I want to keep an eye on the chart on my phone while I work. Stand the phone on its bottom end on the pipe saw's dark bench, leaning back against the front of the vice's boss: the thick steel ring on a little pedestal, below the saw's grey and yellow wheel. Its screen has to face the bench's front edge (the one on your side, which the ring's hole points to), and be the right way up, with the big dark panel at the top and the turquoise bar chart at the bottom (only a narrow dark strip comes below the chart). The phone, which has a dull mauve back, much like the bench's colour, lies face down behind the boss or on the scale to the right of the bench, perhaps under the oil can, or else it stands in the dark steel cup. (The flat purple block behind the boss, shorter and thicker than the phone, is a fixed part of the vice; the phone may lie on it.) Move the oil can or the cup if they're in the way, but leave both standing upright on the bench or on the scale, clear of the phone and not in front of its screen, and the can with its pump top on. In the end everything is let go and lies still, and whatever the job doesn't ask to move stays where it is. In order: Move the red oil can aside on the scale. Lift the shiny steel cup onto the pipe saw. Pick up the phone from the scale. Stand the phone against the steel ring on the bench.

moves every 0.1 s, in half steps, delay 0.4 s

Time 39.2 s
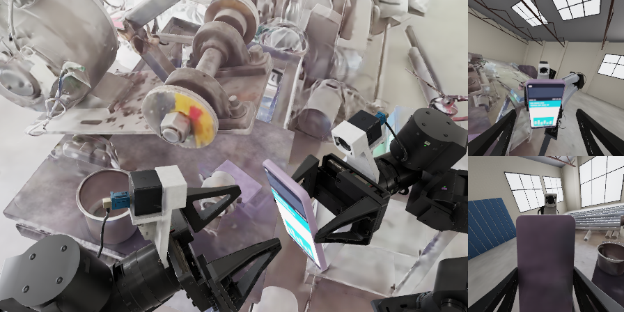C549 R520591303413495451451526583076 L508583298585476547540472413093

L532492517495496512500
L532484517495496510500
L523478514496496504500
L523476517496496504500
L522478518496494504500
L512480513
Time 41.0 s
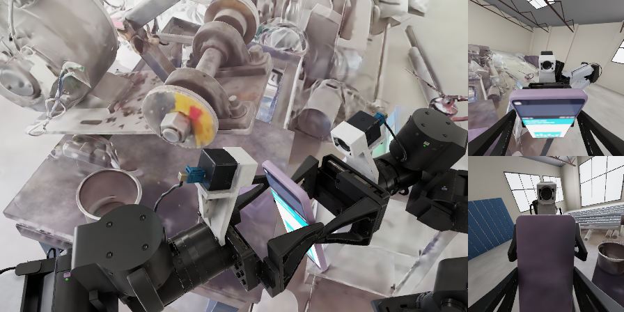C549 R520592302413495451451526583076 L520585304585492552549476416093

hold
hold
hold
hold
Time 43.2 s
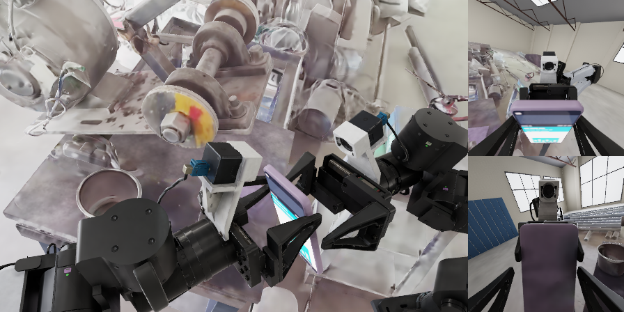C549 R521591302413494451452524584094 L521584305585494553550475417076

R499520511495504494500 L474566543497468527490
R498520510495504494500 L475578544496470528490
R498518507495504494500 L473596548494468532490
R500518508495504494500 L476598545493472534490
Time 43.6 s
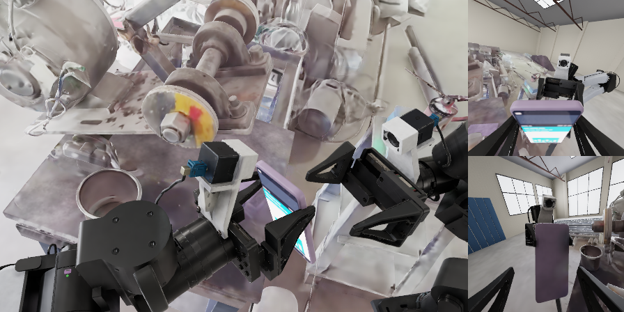C549 R531589307407489464463515591094 L518585308579496561559478422076

R497516508495502494500 L474606545491470535490
R498512507496502496500 L469606547491470535490
R500506506 L471598542491472532490
R500502503 L467602544491472535490
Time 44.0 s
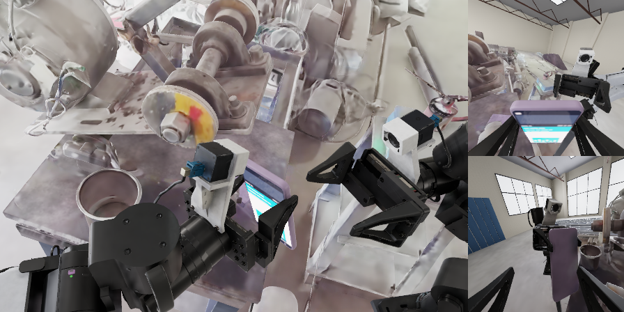C549 R531590308407490464463517591094 L514592316568503574573483434076

L465602542491470535490
L466596536491474532490
L463598539491472532490
L457596542490472531490
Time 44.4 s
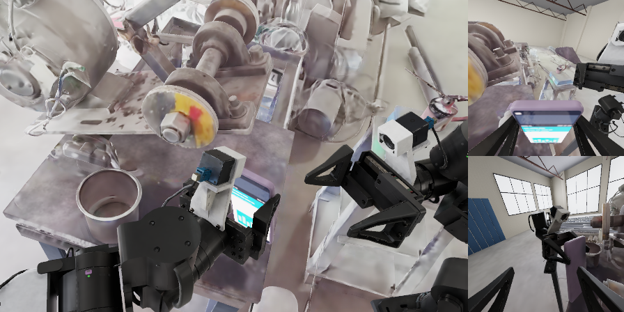C549 R531592308407491465464518591094 L510601322558511581582489443076

L460582536490474528490
L464584538489474526490
L468582539487476525490
L470578538488478522490
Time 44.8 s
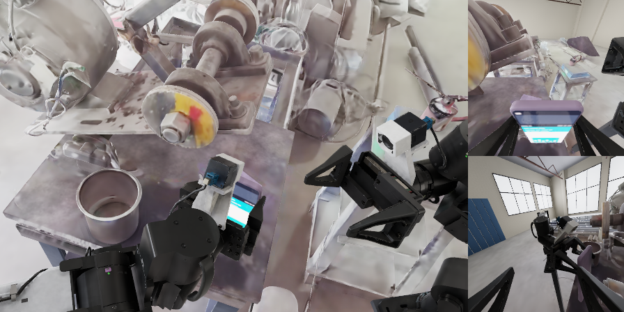C549 R531592308407491465464519591094 L506612328545520587589498455076

L474572531489484518490
L483562523489488512490
L488558519490492509490
L491552514490494509490
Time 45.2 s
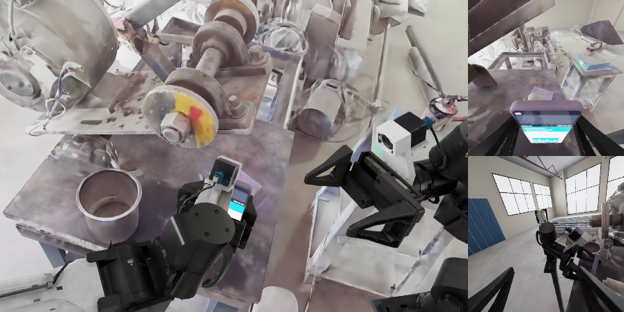C549 R531592308407491465464519591094 L502623334531530590594508465076

L490548507491496508490
L487546501491496508490
L484548501490498509490
L482550500489496512490
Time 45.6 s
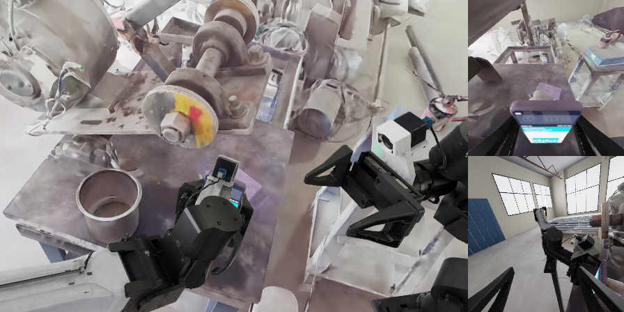C549 R531592308407491465464519591094 L500629339524534591595511471076

L480552499489496512490
L483552496489496512490
L482548495491498511490
L485540495491498511490
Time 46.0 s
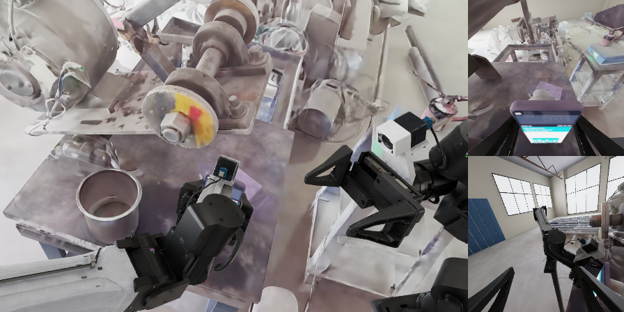C549 R531592308407491465464519591094 L500631341522535591595512472076

L483536493492498510490
L486534494492498510490
L486534494492498510490
L486534494492498510490
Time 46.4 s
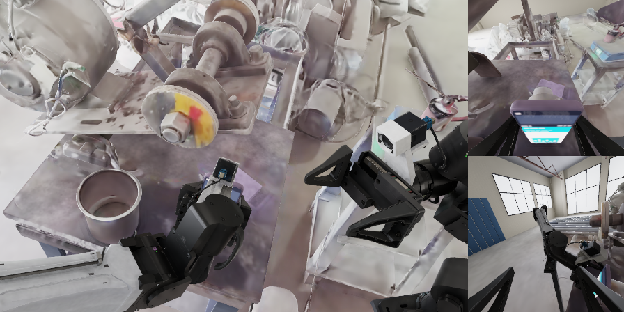C549 R531592308407491465464519591094 L500634341521537590595513472076

L486530494494498508490
L489522494495498507490
L492514497
L496508498
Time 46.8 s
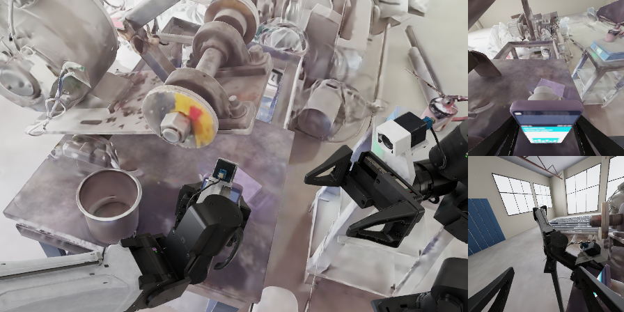C549 R531592308407491465464519591094 L499635341521538590595513472076

L496504498
L497502500
hold
hold
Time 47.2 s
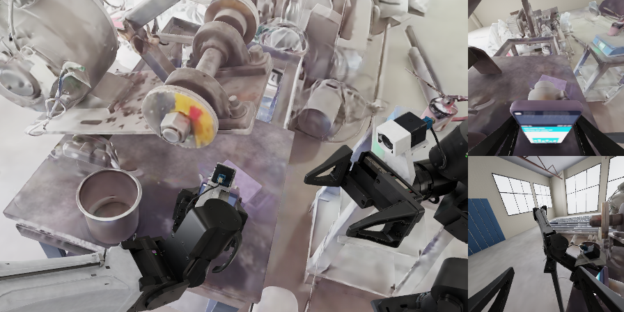C549 R531592308407491465464519591094 L498638341520540589595515472076

hold
hold
L501502501
L503506503497500503490
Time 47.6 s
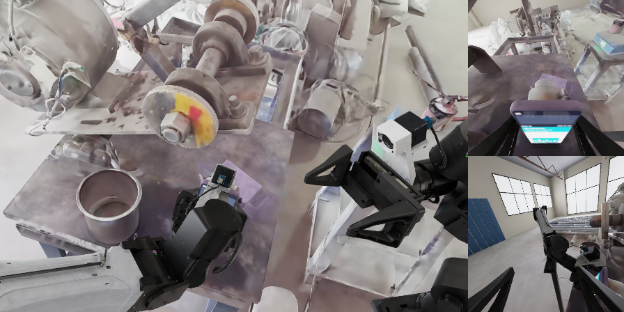C549 R531592308407491465464519591094 L498638340519541589595516472076

L506510503
L507512505496500504490
L507516505495500507490
L508518503494502508490
L506518500494502505490
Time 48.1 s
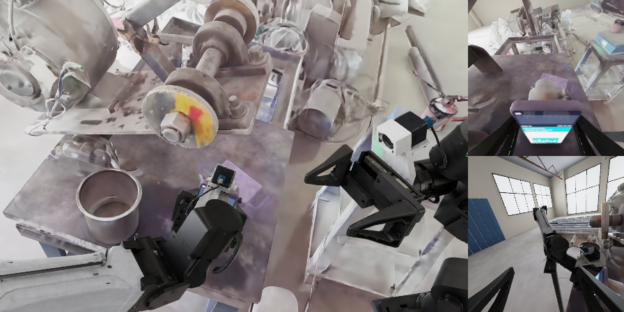C549 R531592308407491465464519591094 L498639341518541589595516473076

L506518497494504505490
L506516497494504505490
L506518497494504505490
L506518497494504505490
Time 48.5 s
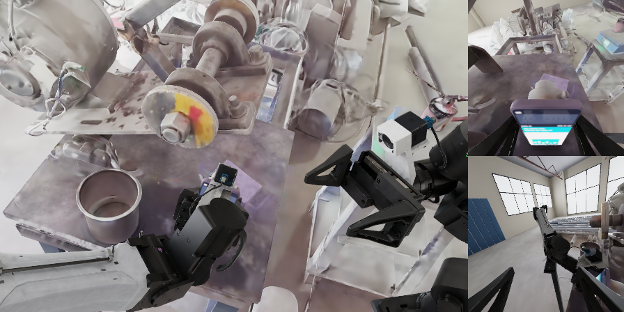C549 R531592308407491465464519591094 L498639342517541590595517474076

L506518497494504505490
L506518497494504505520
L506518497494504505520
L506516497494504505515
L506506497
L504500499
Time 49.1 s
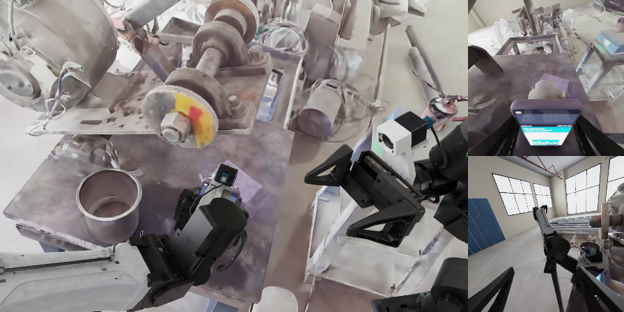C549 R531592308407491465464519591094 L498639342517541590595518474078

hold
L500488479497508503500
L498476459495514507500
L496466447495516507500
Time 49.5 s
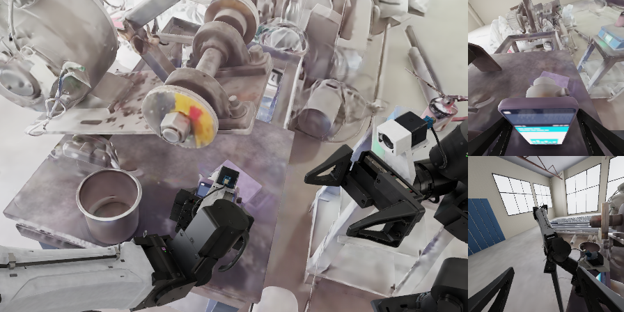C549 R531592308407491465464519591094 L498641341516543589594519473094

L493468444495518507500
L489476448497516506500
L484482452498514504500
L489470458505514493500
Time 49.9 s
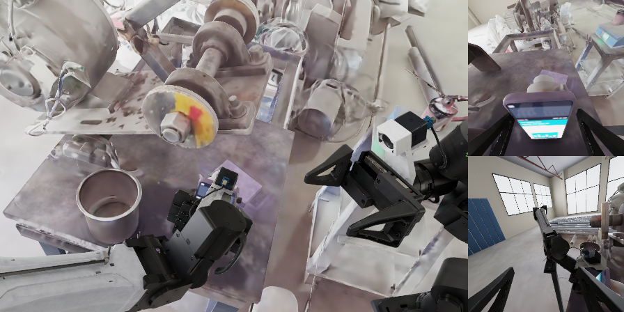C549 R531592308407491465464519591094 L498639339519544587593519470094

L495462464509512483500
L496466469511512479500
L495480467510512481500
L496500477505508490500
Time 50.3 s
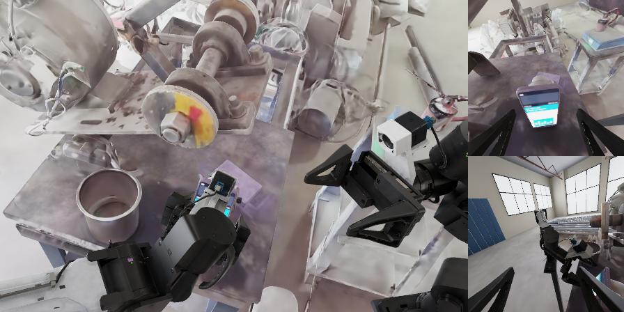C549 R531592308407491465464519591094 L497632331528543586591517462094

L498508486
L500518494
L499518496
L499518496
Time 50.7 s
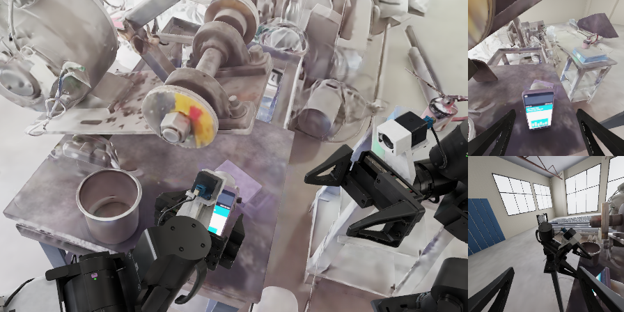C549 R531592308407491465464519591094 L497623327538532587591507458094

L499518496
L499516496
L500508497
hold
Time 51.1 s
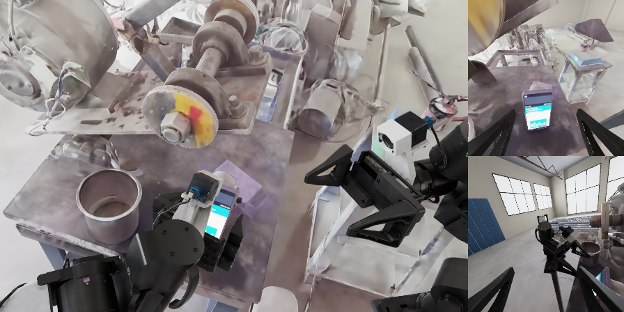C549 R531592308407491465464519591094 L497623326539531587590506457094

hold
hold
hold
hold
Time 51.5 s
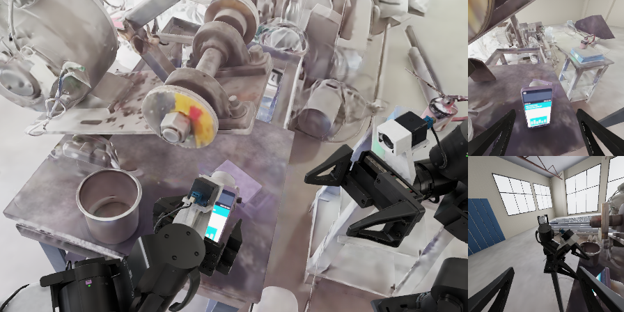C549 R531592308407491465464519591094 L497625326539532586590507457094

hold
hold
hold
hold
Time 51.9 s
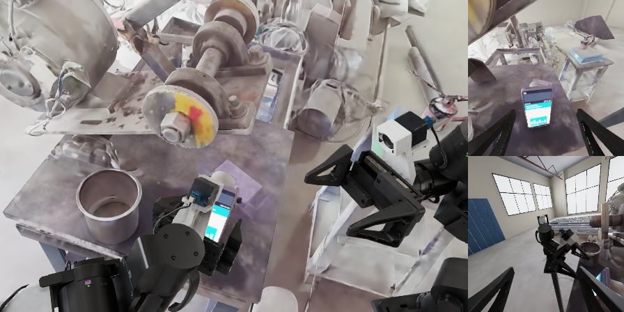C549 R531592308407491465464519591094 L497625326539532586590507457094

hold
hold
hold
hold
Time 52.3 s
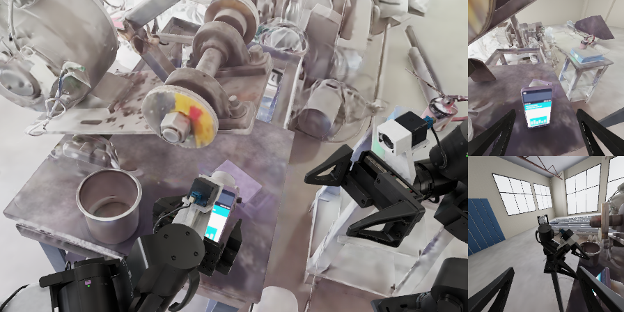C549 R531592308407491465464519591094 L497625326539532586590507457094

hold
hold
hold
hold
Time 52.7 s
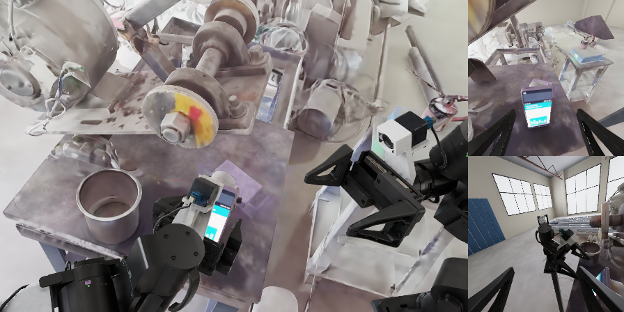C549 R531592308407491465464519591094 L497625326539532586590507457094

done
